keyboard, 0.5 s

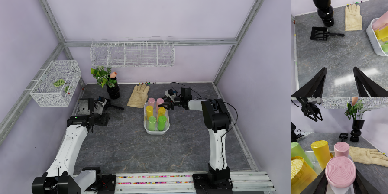R 100 758 580, -99 14 3, 3 -1 100, 43. L -241 688 424, 13 79 60, 97 2 -23, 63. Camera 872, 0 77 64, 100 0 0

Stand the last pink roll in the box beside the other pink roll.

R> z17 L> z2
